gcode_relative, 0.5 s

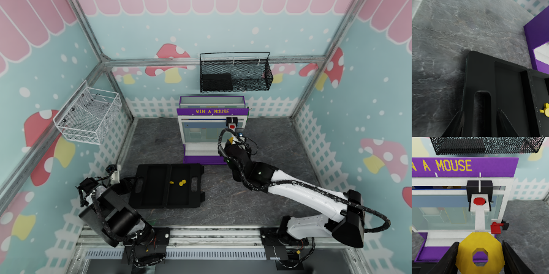R 308 -80 297, 96 -1 -29, -1 -100 0, 46. L 238 415 70, 74 -29 -61, 3 -89 46, 37. Camera -126 37 881, 62 1 -78, 0 -100 -1

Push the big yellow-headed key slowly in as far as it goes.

T1 G91 G1 X-0.5 Y0.8 Z-1.1 A-0.2 B0.6 C0.5 S63.7
T2 G91 G1 X0.0 Y0.0 Z0.0 A0.0 B0.0 C0.0 S35.9
